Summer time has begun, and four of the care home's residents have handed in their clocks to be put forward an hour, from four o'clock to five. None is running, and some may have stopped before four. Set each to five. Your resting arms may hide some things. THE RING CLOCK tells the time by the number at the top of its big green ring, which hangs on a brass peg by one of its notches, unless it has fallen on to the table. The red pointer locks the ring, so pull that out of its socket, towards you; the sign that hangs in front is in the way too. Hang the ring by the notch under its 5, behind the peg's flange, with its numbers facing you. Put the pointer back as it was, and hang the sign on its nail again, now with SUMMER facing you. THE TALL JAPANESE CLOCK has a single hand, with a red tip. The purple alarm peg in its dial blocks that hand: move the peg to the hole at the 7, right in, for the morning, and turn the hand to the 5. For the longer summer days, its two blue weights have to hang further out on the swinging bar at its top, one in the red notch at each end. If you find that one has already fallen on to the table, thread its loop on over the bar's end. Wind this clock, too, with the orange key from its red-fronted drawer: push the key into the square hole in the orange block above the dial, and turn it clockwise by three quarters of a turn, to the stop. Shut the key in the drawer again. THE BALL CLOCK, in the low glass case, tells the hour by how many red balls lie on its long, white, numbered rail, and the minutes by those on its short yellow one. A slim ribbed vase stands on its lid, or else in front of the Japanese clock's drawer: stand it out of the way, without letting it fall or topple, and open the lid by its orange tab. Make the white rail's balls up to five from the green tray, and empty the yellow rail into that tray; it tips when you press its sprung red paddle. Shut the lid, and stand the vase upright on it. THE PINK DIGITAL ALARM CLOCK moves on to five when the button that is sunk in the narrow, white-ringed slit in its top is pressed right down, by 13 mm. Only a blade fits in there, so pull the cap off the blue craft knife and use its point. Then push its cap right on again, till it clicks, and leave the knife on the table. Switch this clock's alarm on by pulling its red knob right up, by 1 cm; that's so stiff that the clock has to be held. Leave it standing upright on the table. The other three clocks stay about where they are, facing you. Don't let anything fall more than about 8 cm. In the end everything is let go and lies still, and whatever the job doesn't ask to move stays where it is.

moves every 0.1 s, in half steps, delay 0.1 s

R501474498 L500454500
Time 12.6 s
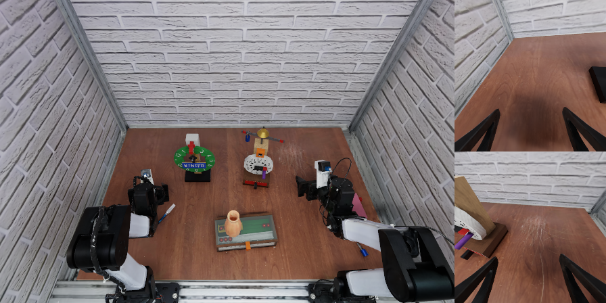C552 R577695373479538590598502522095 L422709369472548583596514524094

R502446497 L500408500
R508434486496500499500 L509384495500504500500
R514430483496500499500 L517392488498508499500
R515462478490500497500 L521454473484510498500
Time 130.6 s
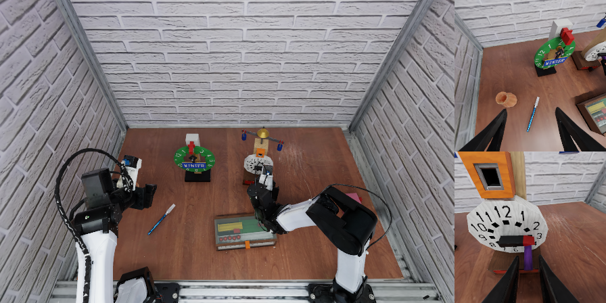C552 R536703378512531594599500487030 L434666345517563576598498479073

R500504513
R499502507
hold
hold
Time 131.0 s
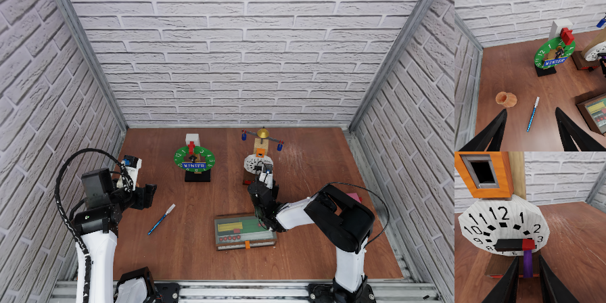C552 R536703379512531594599500488030 L434666345517563576598498479073

hold
hold
R500500500498498499495
R500500500498498499495
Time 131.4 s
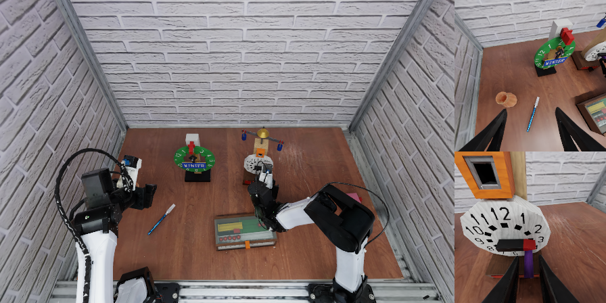C552 R536703379511531594599500488028 L434666345517563576598498479073

R500500500500498500492
R502500501500500500492
R503498500500500500492
R503500500500500500492
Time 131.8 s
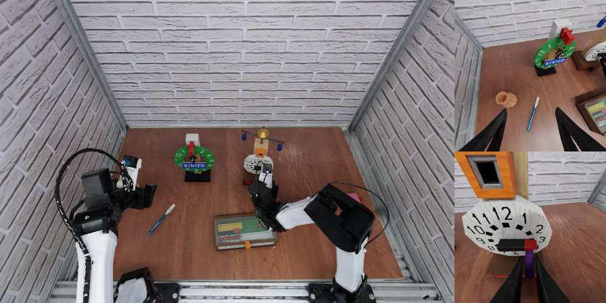C552 R536703379511531594599500489017 L434666345517563576598498479073

R501500498500500500493
R501500498500500500494
R501500498500500500495
R501500498500500500495
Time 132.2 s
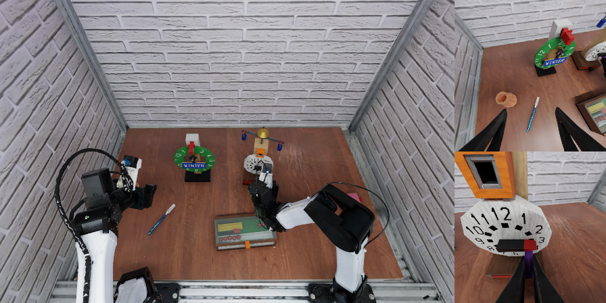C552 R536703379511531594599500489011 L434666345517563576598498479073

R501500498500500500495
R500498497490502503506
R499496494479504504500
R499496494480504502500
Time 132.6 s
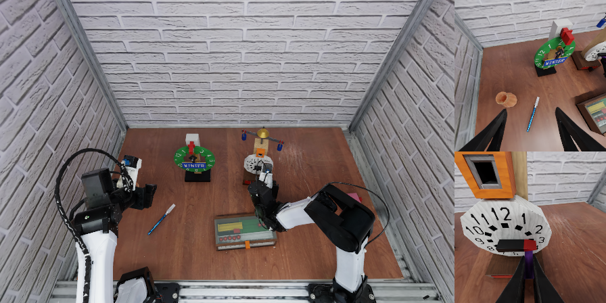C552 R536703379511533594599499488011 L434666345517563576598498479073

R499498494485502503500
R499500494492502504500
R501500496
hold
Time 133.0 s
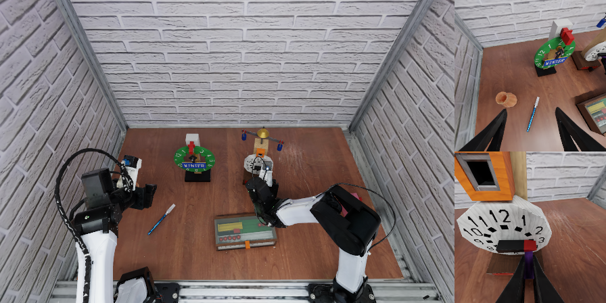C552 R536703379512538592599500487011 L434666345517563576598498479073

hold
R499500494
R499500492
R499500489
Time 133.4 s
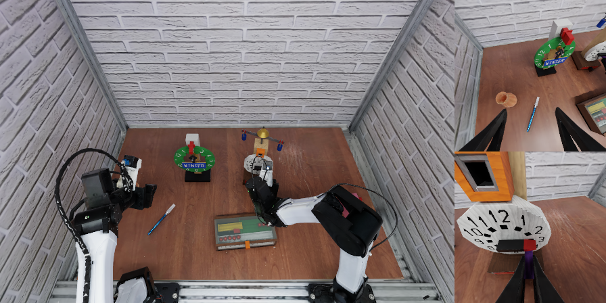C552 R536703379512539591599501487011 L434666345517563576598498479073

R499500489
R502500491
R503500492
R503500492
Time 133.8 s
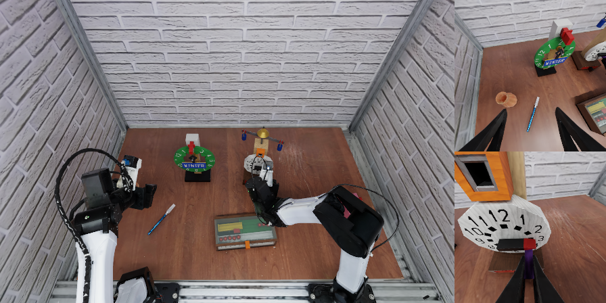C552 R536703378511540591599501487011 L434666345517563576598498479073

R503500492
R502500494
R504500495
R502500497
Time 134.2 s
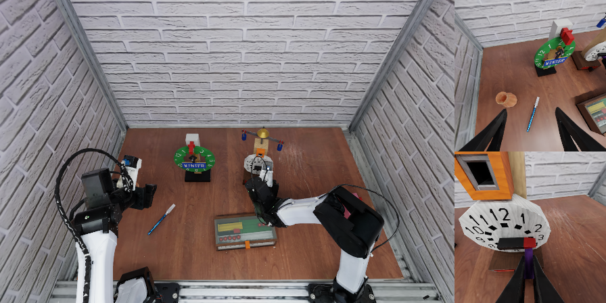C552 R536703378512540591599501487011 L434666345517563576598498479073

R504500498
hold
hold
hold
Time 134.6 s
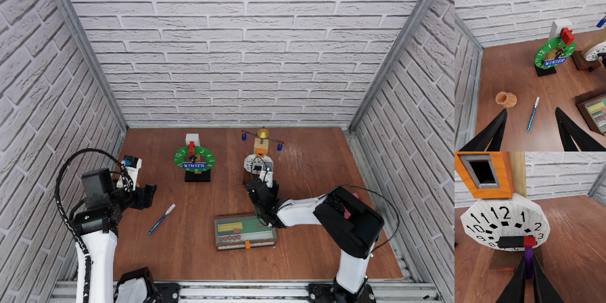C552 R536703377512540591599501487011 L434666345517563576598498479073

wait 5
R501500498
R499500494
R499500492
R500500490
R499498489
R499498489
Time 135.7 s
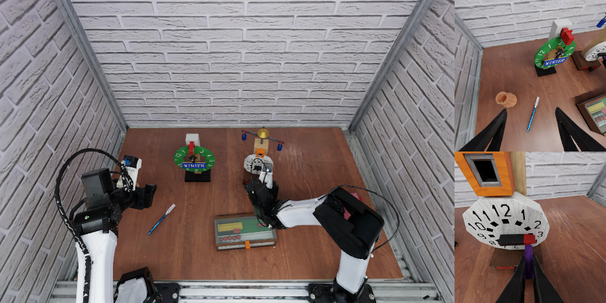C552 R536703376512539591599500487011 L434666345517563576598498479073

R499498489
R499498489
R495498478
R490498467
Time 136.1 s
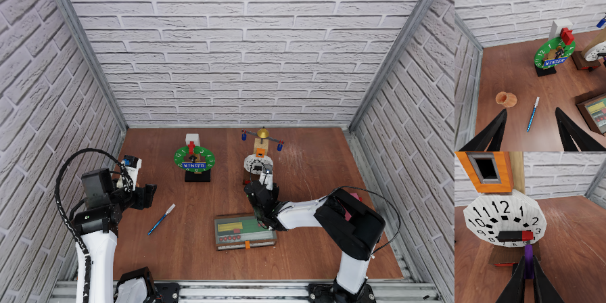C552 R537703374514539591599498485012 L434666345517563576598498479073

R480494467
R477492477
R466492491
R457494499
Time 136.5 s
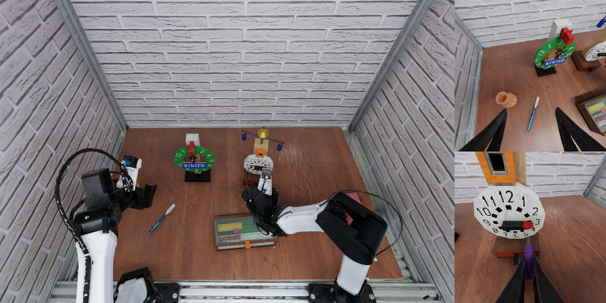C552 R535703369514539591599497486012 L434666345517563576598498479073

R459492503
R457498507
R461508505
R459512506
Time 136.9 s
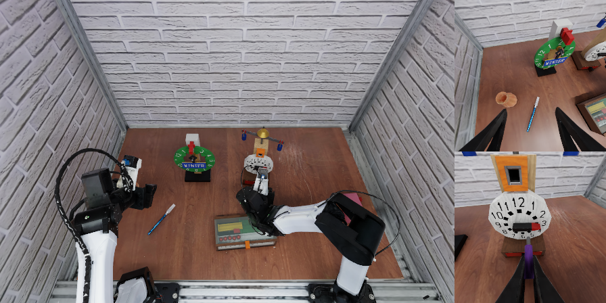C552 R530701369514538591599499486012 L434666345517563576598498479073

R466510511
R475510516
R482510516
R484510520
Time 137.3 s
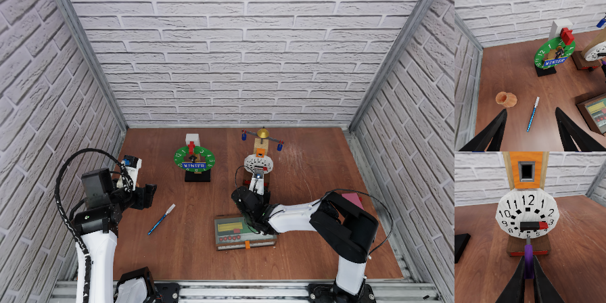C552 R528702370513538591599499486012 L434666345517563576598498479073

R484508523
R485508526
R486506524
R482506519
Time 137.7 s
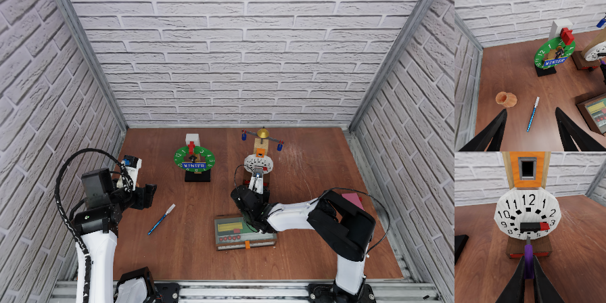C552 R528702372515539591599499484012 L434666345517563576598498479073

R480504515500494503500
R479504514500494503500
R479506514499494504500
R480506512499494504500
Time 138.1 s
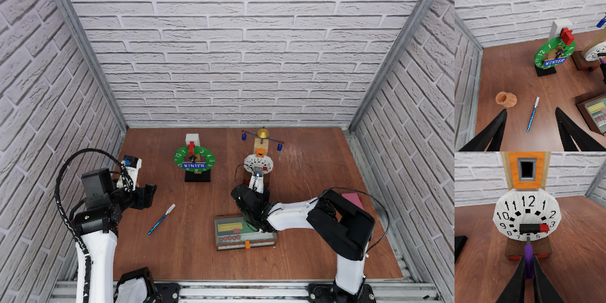C552 R528702372515538591599498485012 L434666345517563576598498479073

R484504510499494504500
R487502507
R491500505
R493500502
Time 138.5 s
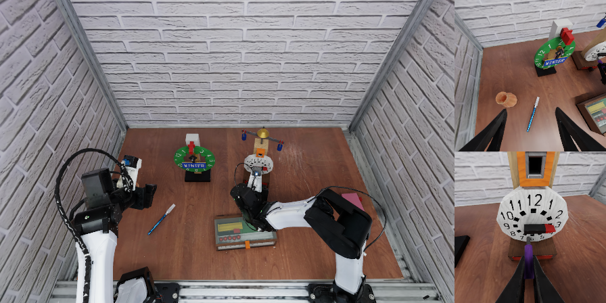C552 R526703373512539591599500487012 L434666345517563576598498479073

hold
hold
hold
hold
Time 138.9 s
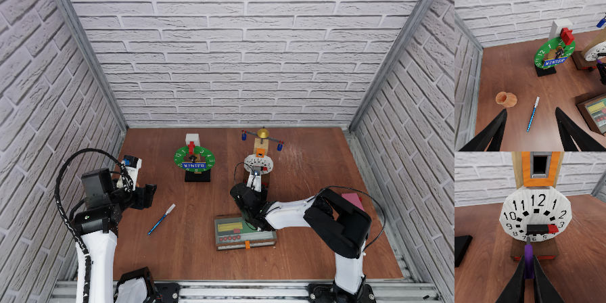C552 R526703374511539591599500487012 L434666345517563576598498479073

R503502502
R504506508
R506508512
R504508514
R501504508
R499498504
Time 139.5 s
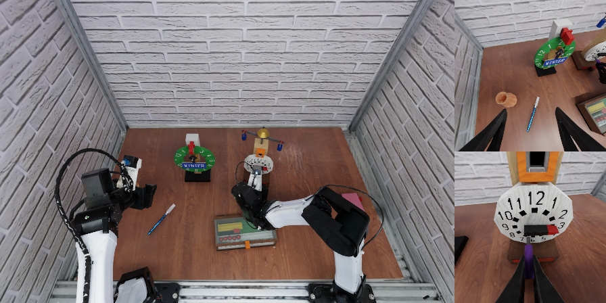C552 R527705375512539591599500487012 L434666345517563576598498479073

R497498500
hold
hold
R499498502499496489500
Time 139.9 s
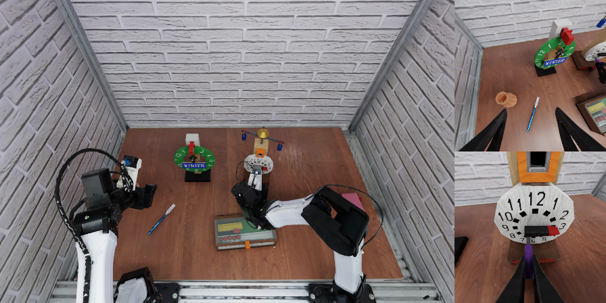C552 R526704375512539591599500487012 L434666345517563576598498479073

R499496502496492479500
R499498502496494482500
R500500500497496488500
R503504500497498490500
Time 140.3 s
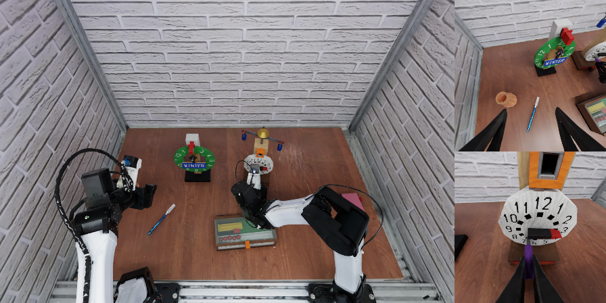C552 R526703376511538592599494490012 L434666345517563576598498479073

R502506501498498493500
R500506503
R499506504
R501504506
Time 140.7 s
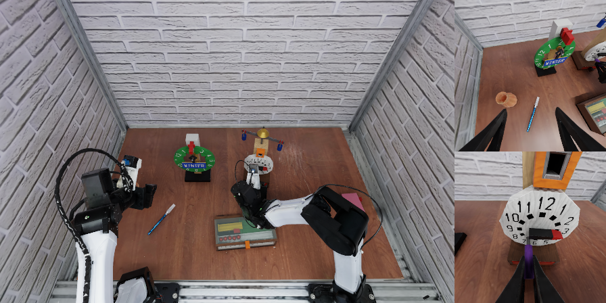C552 R526704376512539592599492491012 L434666345517563576598498479073

R502504504
R502506504
R502508504
R502508504
R502510504
R502508507
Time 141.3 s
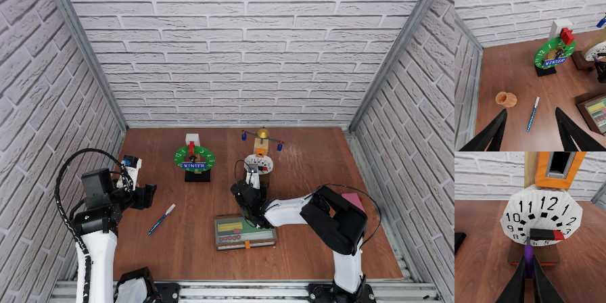C552 R525704377512539592599491491012 L434666345517563576598498479073

R502506507
R503506505
R503504505
R503504505
R503504505
R503504505
R503504505
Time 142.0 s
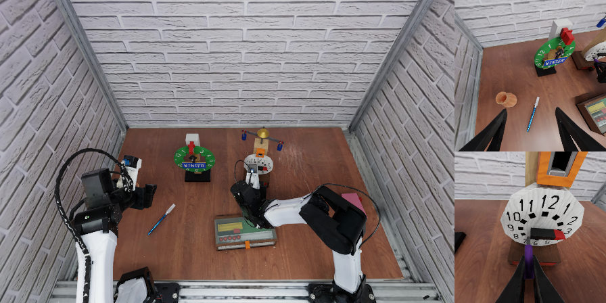C552 R525705377511539591599491491012 L434666345517563576598498479073

R503502505
R505502504
R503500502
R504500501
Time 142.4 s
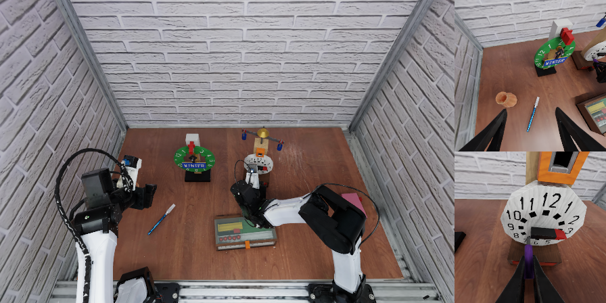C552 R525705377511539591599491492012 L434666345517563576598498479073

R504500501
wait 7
R505500497
R505500494
R506498492501506508500
R506496492502508517500
R506494492503512525500
R506494492503514528500
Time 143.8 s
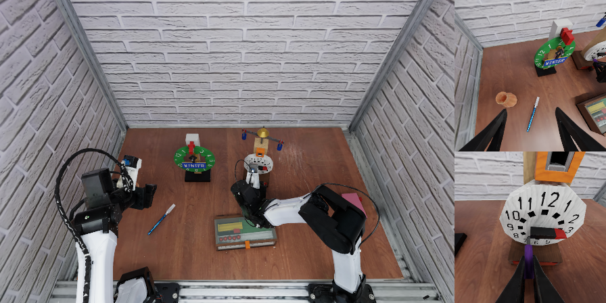C552 R525705377511539591599497490012 L434666345517563576598498479073

R506492492503512522500
R503492490502508514500
R502492491502506507500
R501492493
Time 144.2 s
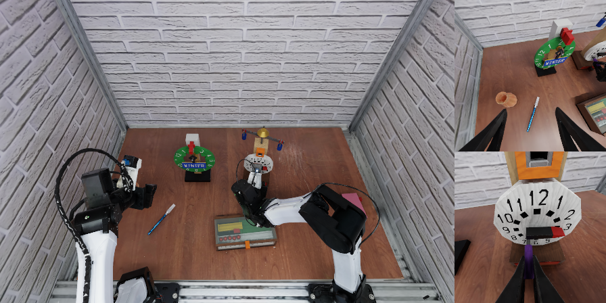C552 R525705378510539591599505486012 L434666345517563576598498479073

R501492496
R498492499
R498494499
R498496499
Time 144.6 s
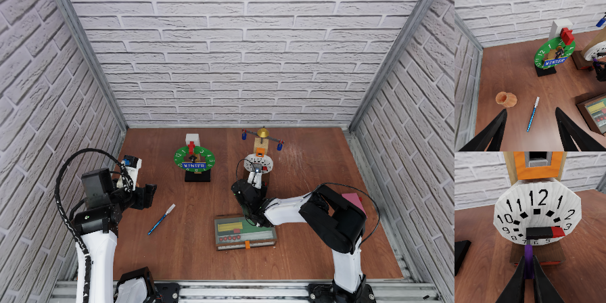C552 R525705378511540591599506486011 L434666345517563576598498479073

R500498497
R499500494
R499500494
R499502494
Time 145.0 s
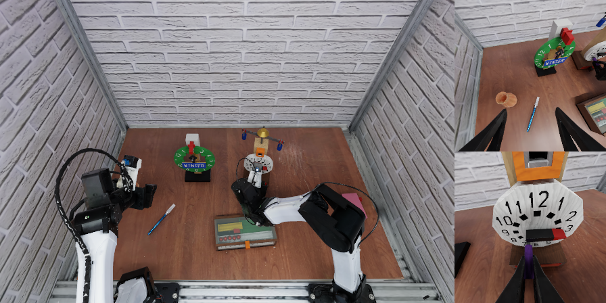C552 R526705379511539591599506486011 L434666345517563576598498479073

R499502494
R498500493
R499500492
R499500492
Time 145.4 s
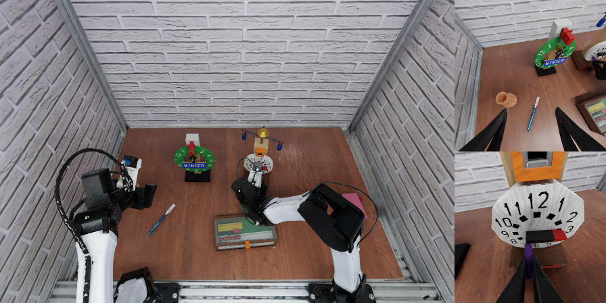C552 R526705379511539591599507485011 L434666345517563576598498479073

R499500492
R499500492
R499500492
R499500492
R499500492
R502500494
R504500495
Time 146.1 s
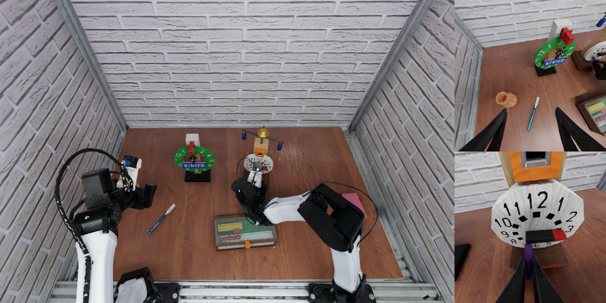C552 R525705379511539591599508485012 L434666345517563576598498479073

R504500495
R504500498
R504500498
hold
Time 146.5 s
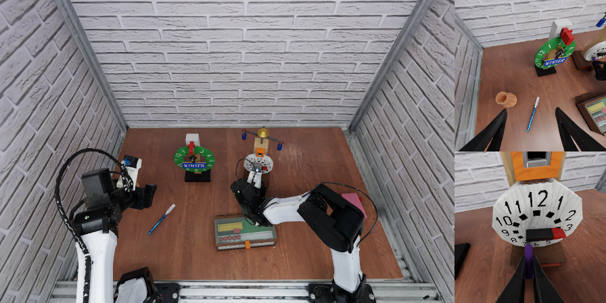C552 R525705379512539591599507484012 L434666345517563576598498479073

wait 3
R500500503
R502500507500498497500
R503500510
R503500512498496496500
R503500515499496494500
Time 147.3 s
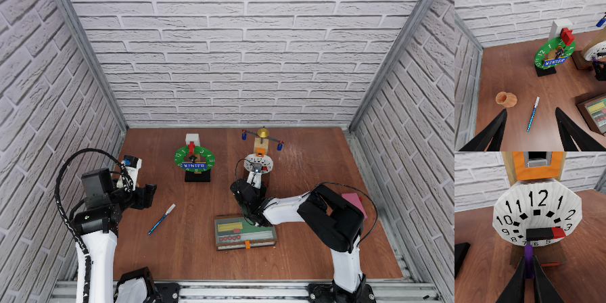C552 R525705379512539591599506485012 L434666345517563576598498479073

R504500518499496494500
R504500521499496494500
R504500524
R504500524
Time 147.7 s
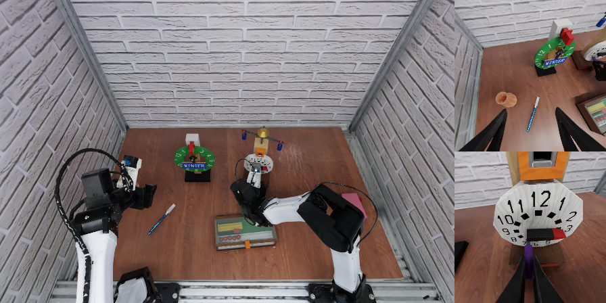C552 R526705379512539591599502486012 L434666345517563576598498479073

R503500522
R504500521
R502500520
R502500520
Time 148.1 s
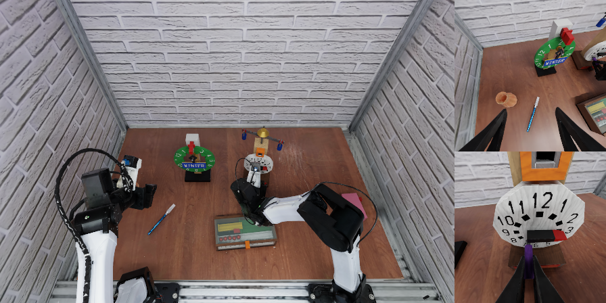C552 R526705379512539591599501486012 L434666345517563576598498479073

R502500520
R502500517
R503500510
R502500504
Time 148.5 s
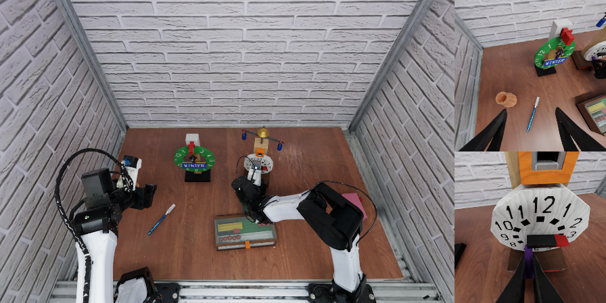C552 R526705381512539591599502486011 L434666345517563576598498479073

hold
hold
hold
R500500500500500500515
R500500500500500500515
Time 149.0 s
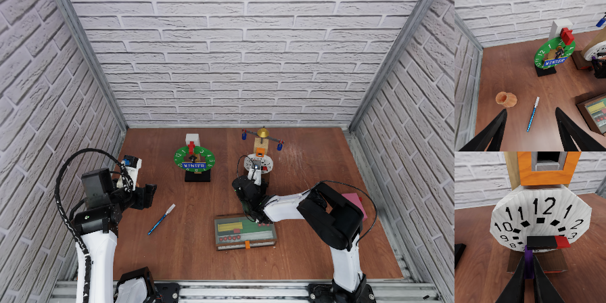C552 R526705382512539591599502486016 L434666345517563576598498479073

R498500499500500500511
R486500492
R486500492
R486500492
R487492474
R486486456
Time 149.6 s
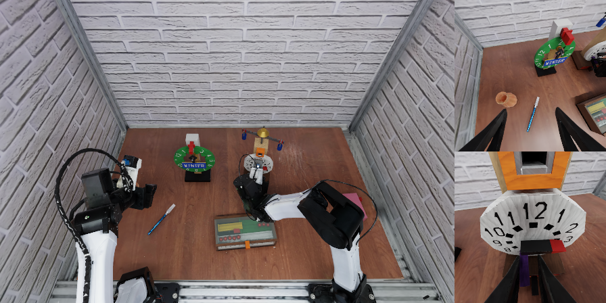C552 R528705382514539591599502485026 L434666345517563576598498479073

R489486459
R497478465500498497500
R501468476502498494500
R504466482503492480495
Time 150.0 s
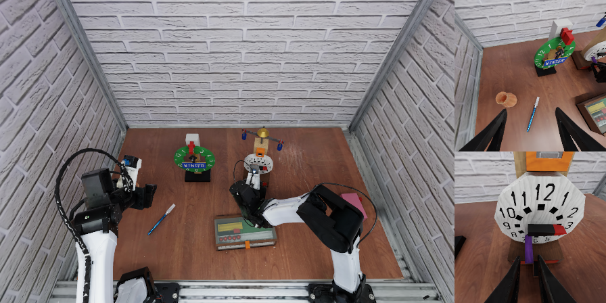C552 R526706377513539591599498486026 L434666345517563576598498479073

R502470484503486467495
R503472490503482457500
R502468494504480452500
R501464496507480449500
